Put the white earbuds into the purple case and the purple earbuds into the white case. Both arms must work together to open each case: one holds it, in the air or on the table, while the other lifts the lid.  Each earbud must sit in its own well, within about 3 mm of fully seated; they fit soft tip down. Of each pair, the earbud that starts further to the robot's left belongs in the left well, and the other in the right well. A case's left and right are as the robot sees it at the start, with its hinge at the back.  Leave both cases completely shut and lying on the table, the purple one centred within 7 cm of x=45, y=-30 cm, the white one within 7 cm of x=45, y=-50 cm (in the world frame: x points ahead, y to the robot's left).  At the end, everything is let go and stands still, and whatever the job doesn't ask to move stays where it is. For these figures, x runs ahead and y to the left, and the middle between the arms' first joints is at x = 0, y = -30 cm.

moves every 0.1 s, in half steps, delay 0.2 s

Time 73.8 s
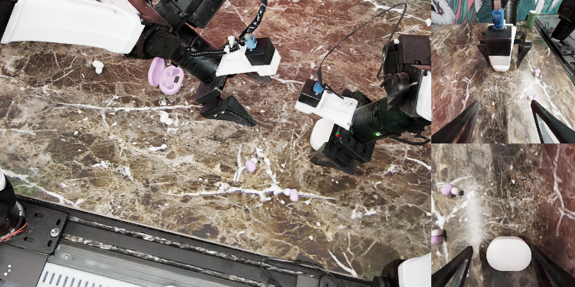C565 R546669333454587517541503591086 L516653343577559476471499404083

R505466505519514524500 L413516531501456529500
R506470507522514527500 L407518531500456531500
R509470512523514525500 L410518526497458530500
R514468515527516526500 L406510527499458529500
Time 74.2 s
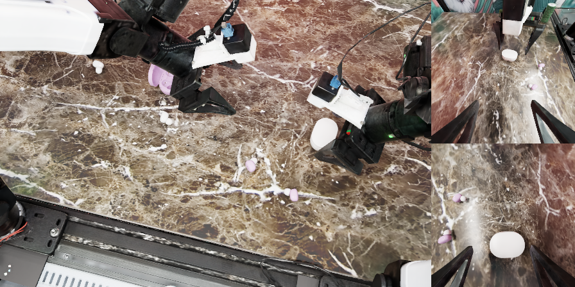C565 R547666331446580524547505588086 L505651346574566492490499401083

R517468516530516529500 L401512526497456530500
R516472514529514525500 L404520521495460530500
R518472514531514525500 L400518522494458531500
R522472513536514526500 L395520519494456531500
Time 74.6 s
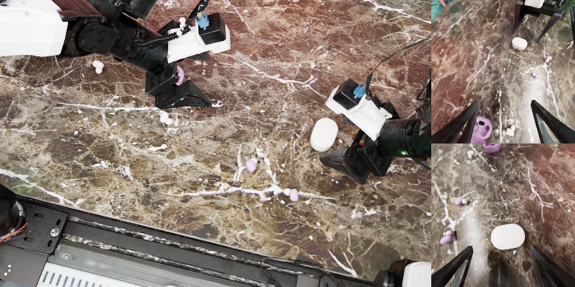C565 R551666329439571535556507583086 L494649350569572504507500400083

R522472513533512522500 L403522515493460529500
R524472512537512521500 L396520515492458531500
R524472514539512523500 L394518515490456532500
R523476510534510520500 L406520512491462529500
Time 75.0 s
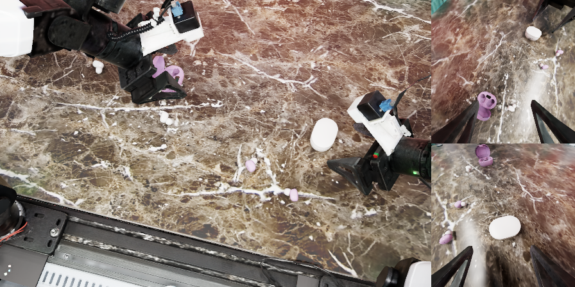C565 R554666328435559547562507578086 L483647352561578514523499403083

R520476511531506517500 L410518511491462527500
R514474515530504511500 L417518507491464527500
R513476511525504510500 L420516509490464525500
R511480510520502507500 L430512508491470523500
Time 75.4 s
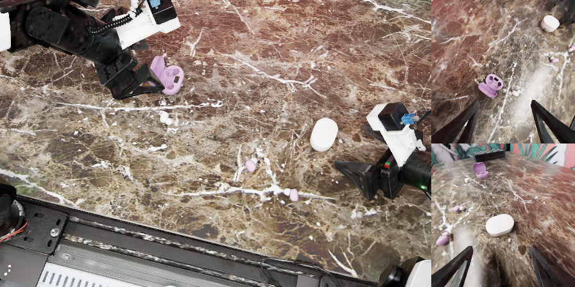C565 R557666327433547558567505574086 L472647354551584519538498408083

R509480512518502506500 L438508510493472520500
R507482511516500504500 L447504510494476518500
R506484509515502502500 L453498510498478515500
R508484508513502503500 L457496511500480515500
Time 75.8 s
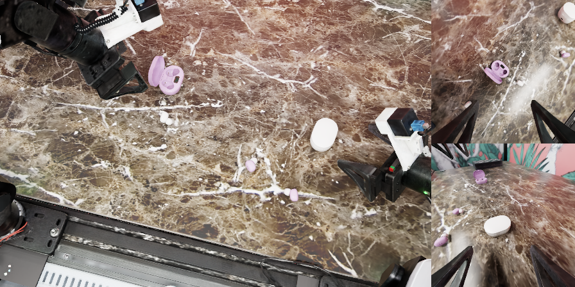C565 R558665327433541561568504573086 L465649354543588520548496412083

R508486508511502503500 L461496510500480515500
R507484511511500501500 L462496512500480515500
R506486509509500502500 L460498513498480515500
R504486509508500500500 L462498512499482513500
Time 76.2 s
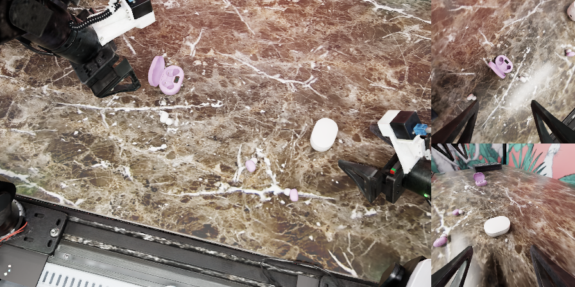C565 R558665327433539563569503572086 L462648355540589521552497415083

R504486509508500500500 L469500508501486510500
R504486509508500500500 L475502507501488510500
R504486507506500500500 L477502506501490510500
R504486507506500500500 L477502506501490510500
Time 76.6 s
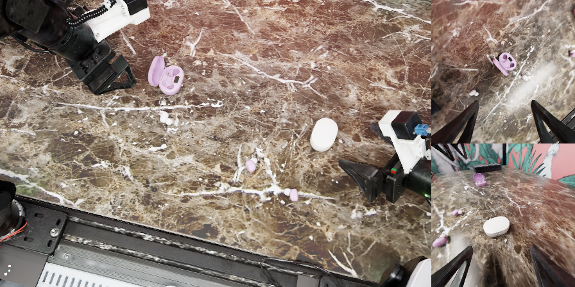C565 R559665327433539563569503572086 L461648355538590522556497417083

R504486507506500500500 L477500506503492510500
R504486507506500500500 L479500507503492510500
R504486507506500500500 L479500507503492510500
R504486507506500500500 L479500507502492508500
R504488507 L479500507502492508500
R504490507 L479500507502492508500
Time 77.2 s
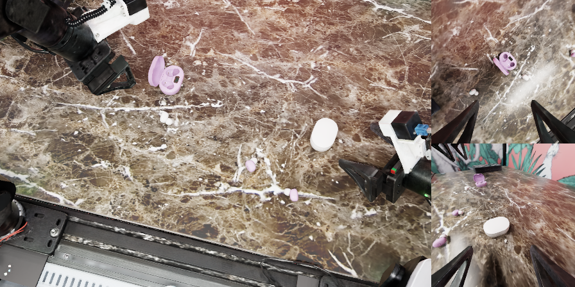C565 R558665327432538563569503572086 L460648355537590521556497417083

R504490507 L479500507502492508500
R506492507 L479500507502492508500
R505492505 L483500505502494508500
R505492505 L488498503502496506500
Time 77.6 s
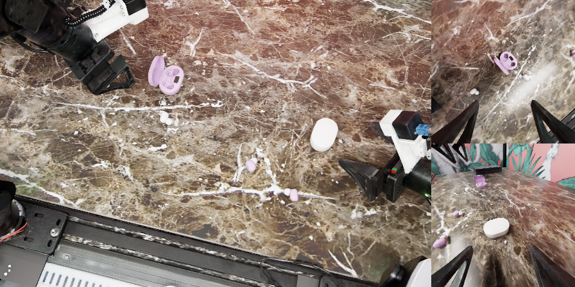C565 R558664327432537563569502572086 L459648356536591522557497418083

R503492505 L492498502
R503494505 L497498503
R503494505
R503494505
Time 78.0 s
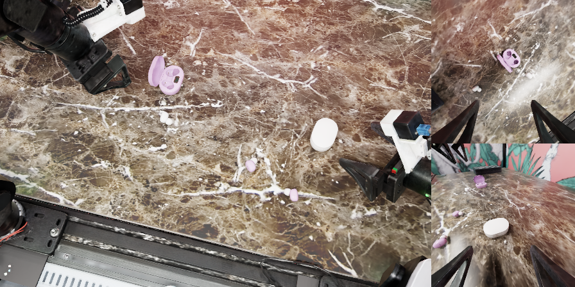C565 R559664327432537564569502572086 L458648356534591523558499419083

R503494505
R503494505
R503494505
R503494505
R503494505
R503496503
R503496503
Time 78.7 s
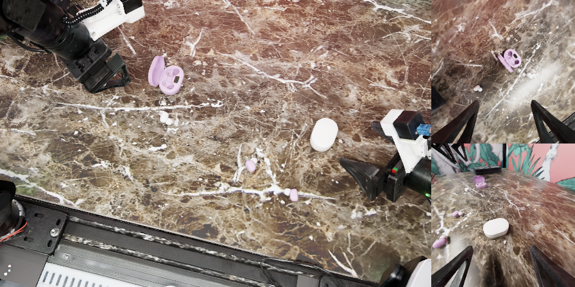C565 R559664328432537564569501572086 L458648356533591523558500419083

R503498503
R503498503 L515502496503508495500
L531504494504514493500
L561508486509528485500
L586512482511538479500
L572516481508534481500
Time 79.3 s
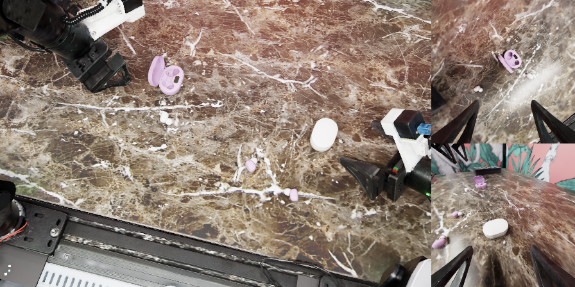C565 R559664328433537564569501572086 L460647357535590525557500418083

L575520480506536482500
L583522478507538480500
L577522478506536482500
L582522474505536480500
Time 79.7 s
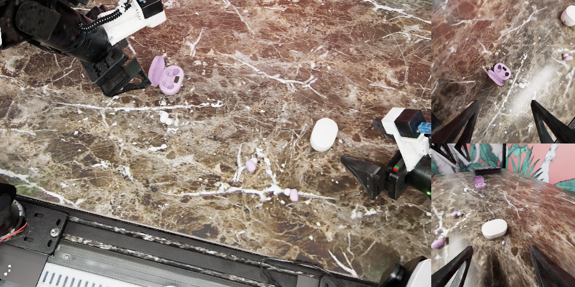C565 R559663328433537564569500572086 L470647355546586523544500410083

L589518477505538478500
L585518476505536480500
L588518473503538479500
L594514473504538476500
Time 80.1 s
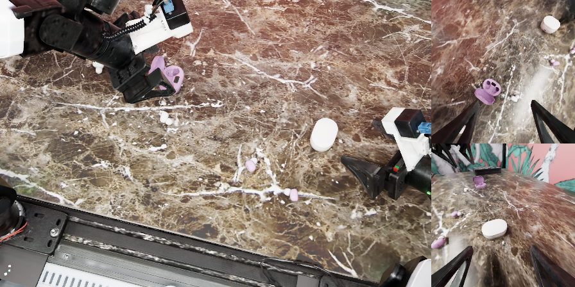C565 R559663328433537564569500572086 L482650352555582517530499405083

L589510475504536476500
L595506475506538474500
L601498476506540469500
L598494479507538471500
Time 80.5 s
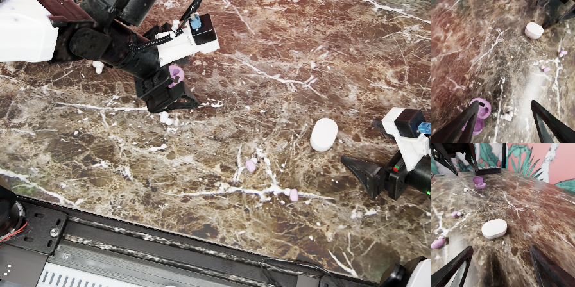C565 R559663328433537564569500572086 L492653349562578508517497401083

L601494476505540470500
L603494473504542468500
L592496474503538470500
L593500469503542470500
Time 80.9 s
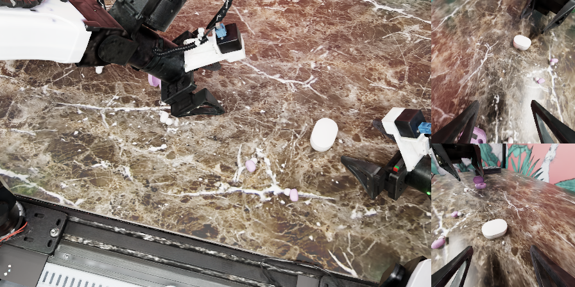C565 R559663328433537564569501572086 L505655348570571499502497400083

L597500467500544469500
L587498469501540471500
L584504466498540469500
L577504463498540469500
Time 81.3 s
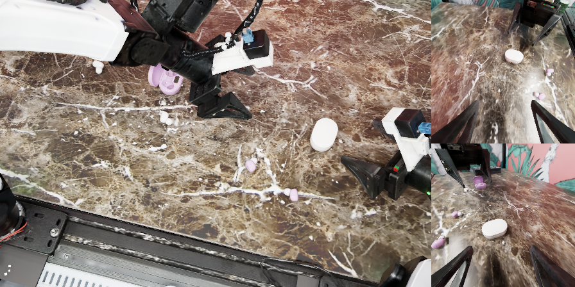C565 R559663328433537564569501572086 L518657346576564487486496401083

L575504464497540472500
L565506464497538474500
L553502466498534476500
L543502466497530480500
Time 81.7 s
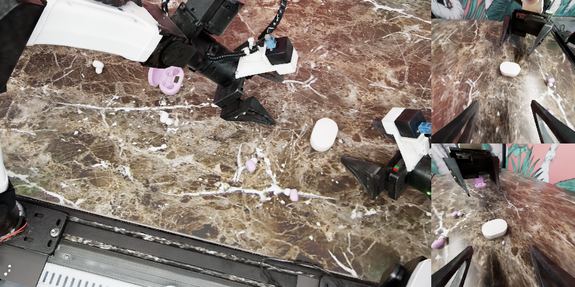C565 R559663328433537564569501572086 L528659344579556476473496404083

L533508467498524484500
L525512469499520488500
L519516468499516490500
L516514473499514490500
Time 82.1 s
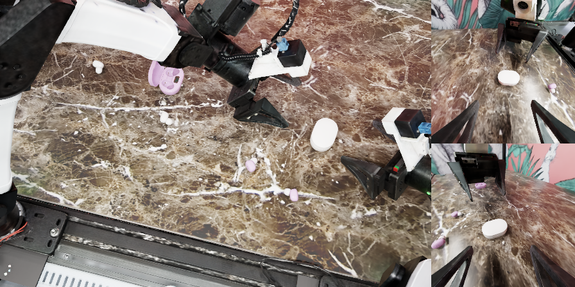C565 R559664328433537564569501572086 L533660343580552469466497406083

L516514473499512490500
L516516473500512492500
L514516474498512492500
L512516474498512494500
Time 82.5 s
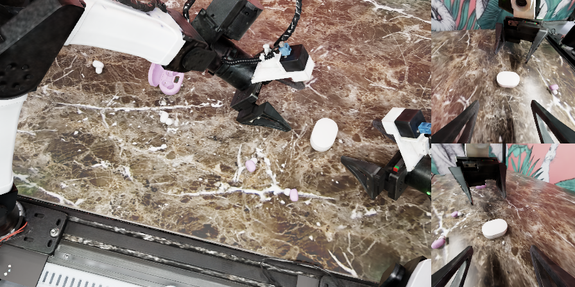C565 R559664328433537564569501572086 L534661342580551469465498406083

L510514477498510494500
L510510477498510494500
L510508477498510494500
L509510477498510494500
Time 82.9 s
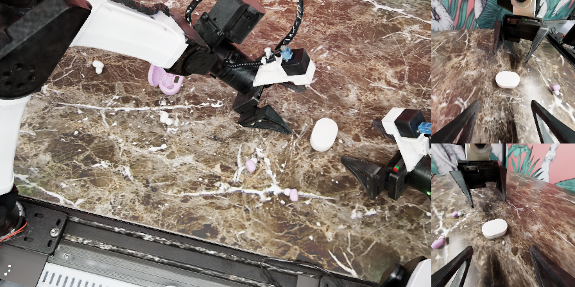C565 R559664328433537564569501572086 L535662342580551468464498407083

L509510479498510494500
L507510480498510494500
L507510480497510495500
L507508480498510494500
L507508480498510494500
L507508480498510494500
L507508480498510494500
L507508480497510495500
L505508480497508497500
L504502484499506496500
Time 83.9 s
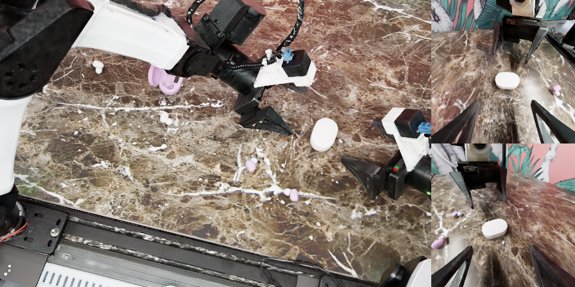C565 R559664328433537564569501572086 L535663341580550467463498407083

L504498491499506496500
L502500491499504496500
L502500491
L502500491
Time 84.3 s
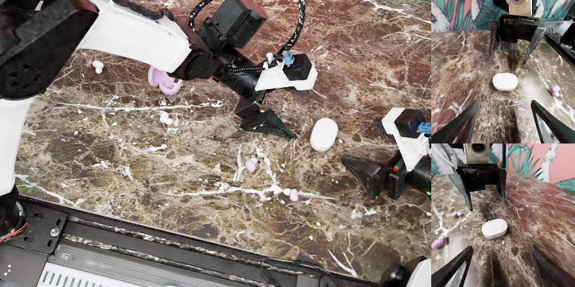C565 R559664328433537564569501572086 L536663340580549466462498408083

L500502492
L500502492
L499504490
L499504490
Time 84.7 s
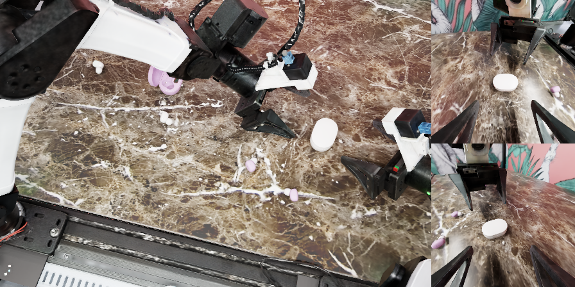C565 R559664328433537564569501572086 L536663340580549466462499408083

L499504490
L499504490
L497504490
L498504492
L498506492
L497506495
L497506495
R491508504505500505460 L504514493
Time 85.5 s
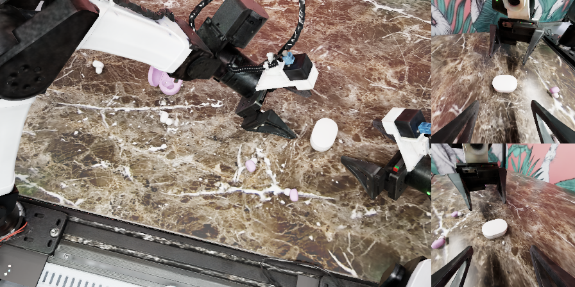C565 R559664328433537564569501572086 L536662340581548465461499408083

R484516510511500512460 L512520489
R476524510512498515460 L525530483498502499500
R474520511514498515461 L533530483497500497500
R484502517516498506471 L529518492
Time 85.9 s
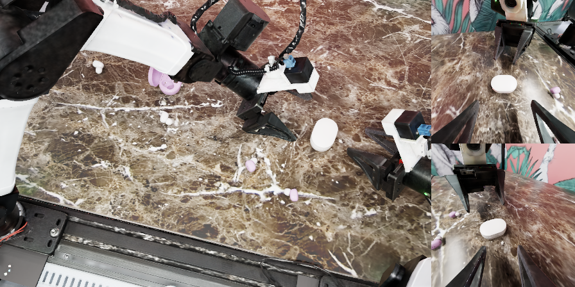C565 R558667328431533565570504572037 L537665338580548464460498408083

R492492517517500502492 L529510499500496494500
R495488514514500498500 L530504505502496493500
R491496506511498501500 L530508505502496493500
R488498501506498500500 L523510502
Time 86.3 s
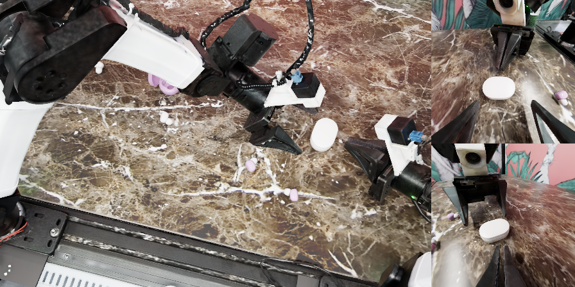C565 R557669331431527567570502571005 L541669335580546462459497409083

R489500499 L517512504
R489496497 L516510506501494498500
R491498496 L517512508501494498500
R490500494 L515512509501494498500
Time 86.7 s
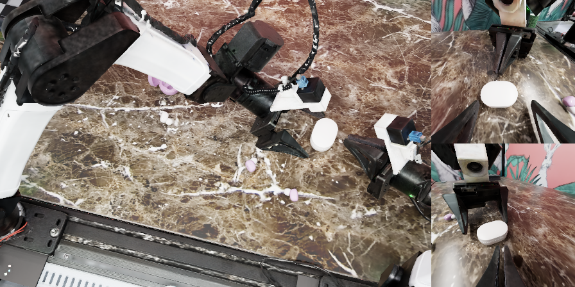C565 R556669331431525567570500572005 L543671334581545462459497409083

R490500494 L512512507
R490500492 L510510508501494498500
R490500492 L508508508
R490500492 L506506509
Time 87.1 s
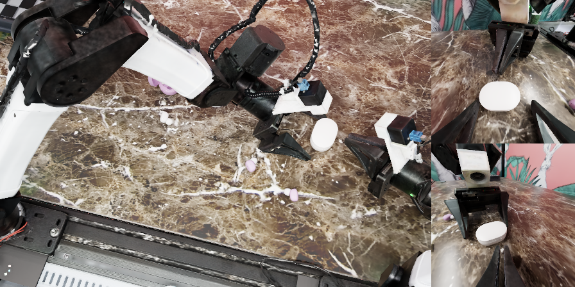C565 R557668332431525568570500572005 L545673334582544462459497409083

R490500492 L504506507
R490500492 L504506507
R491500496 L504506507
R496498499 L504506507
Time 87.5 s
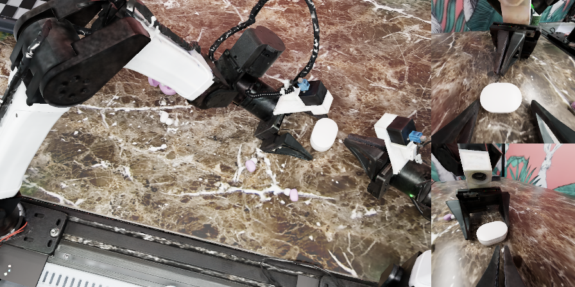C565 R556669331430525567570501572005 L545673334582543462459498409083

L504506507
L504506507
L502506508
L502506506
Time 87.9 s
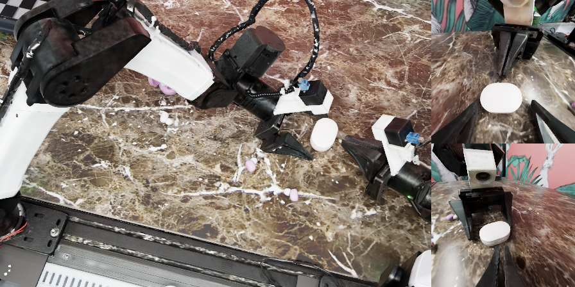C565 R555669331430525567569501572005 L545673334582543463460498409083

L499506504
L499506504
L499506502
L499506502
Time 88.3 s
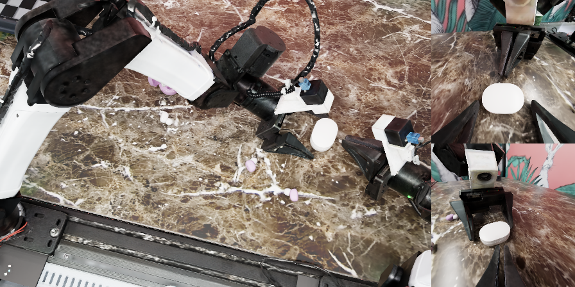C565 R555669331430525567569501572005 L545673335583543463460498408083

L499506502
L499506502
L499506502
L499506502
L499506502
L499506502
L498506501
L498506501
L498504501
L498506499
L498504499
L498504499501500502495
L496506499501500502495
L495504497499502502494
L497504497499502502494
